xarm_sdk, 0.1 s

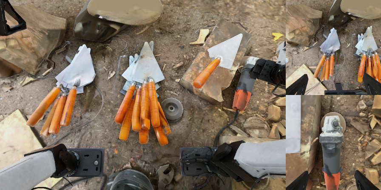R 291 -442 134, 37 -16 -92, -39 -92 0, 80. L 272 271 423, 44 -2 -90, 0 -100 2, 95. Camera 59 -4 667, 29 0 -96, -1 -100 0
right.set_servo_cartesian([290.7, -442.2, 133.6, 179.8, -23.7, -22.8])
right.set_gripper_position(722)
left.set_servo_cartesian([271.6, 271.1, 423.0, 178.5, -26.4, 0.7])
left.set_gripper_position(850)

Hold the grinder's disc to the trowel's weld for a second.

right.set_servo_cartesian([299.3, -443.2, 140.1, 180.2, -26.1, -22.4])
